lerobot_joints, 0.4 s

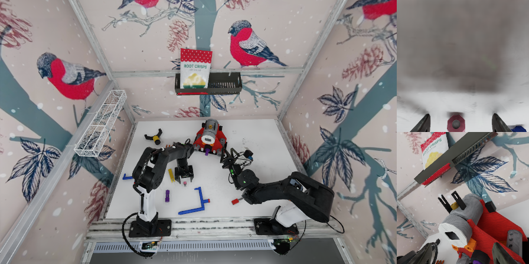R joints 51 86 20 78 38 26, 312 -89 227, 97 22 14, 26 -80 -55, 60. L joints -28 113 70 -61 11 -32, 240 145 15, -32 -5 -95, 12 -99 1, 60. Camera -124 54 897, 64 1 -77, -1 -100 -2
{"right_j1.pos": 50.9, "right_j2.pos": 86.5, "right_j3.pos": 20.3, "right_j4.pos": 77.7, "right_j5.pos": 37.5, "right_j6.pos": 26.1, "right_grip.pos": 64, "left_j1.pos": -28.3, "left_j2.pos": 113.5, "left_j3.pos": 70.1, "left_j4.pos": -61.0, "left_j5.pos": 10.9, "left_j6.pos": -32.5, "left_grip.pos": 64}

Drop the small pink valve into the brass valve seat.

{"right_j1.pos": 50.9, "right_j2.pos": 86.5, "right_j3.pos": 20.3, "right_j4.pos": 77.7, "right_j5.pos": 37.5, "right_j6.pos": 26.1, "right_grip.pos": 65, "left_j1.pos": -28.4, "left_j2.pos": 113.7, "left_j3.pos": 70.0, "left_j4.pos": -62.8, "left_j5.pos": 10.8, "left_j6.pos": -33.0, "left_grip.pos": 64}
